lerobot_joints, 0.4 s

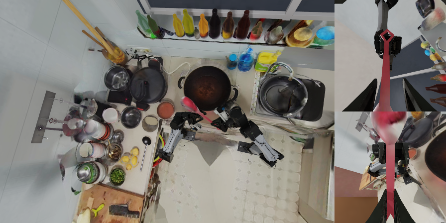R joints 52 76 105 -62 -43 23, 99 34 433, -16 90 -40, 73 -16 -66, 13. L joints -11 40 35 55 62 87, 133 101 439, 13 -92 36, 72 -17 -67, 53. Camera -16 -7 1622, 11 28 -95, 21 -95 -25
{"right_j1.pos": 52.1, "right_j2.pos": 76.2, "right_j3.pos": 105.0, "right_j4.pos": -61.6, "right_j5.pos": -42.8, "right_j6.pos": 22.6, "right_grip.pos": 15, "left_j1.pos": -11.3, "left_j2.pos": 39.9, "left_j3.pos": 35.1, "left_j4.pos": 54.6, "left_j5.pos": 61.6, "left_j6.pos": 87.4, "left_grip.pos": 58}

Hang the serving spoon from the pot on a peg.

{"right_j1.pos": 52.1, "right_j2.pos": 76.2, "right_j3.pos": 105.0, "right_j4.pos": -61.6, "right_j5.pos": -42.8, "right_j6.pos": 22.6, "right_grip.pos": 0, "left_j1.pos": -10.8, "left_j2.pos": 41.6, "left_j3.pos": 38.3, "left_j4.pos": 54.7, "left_j5.pos": 62.2, "left_j6.pos": 86.6, "left_grip.pos": 58}
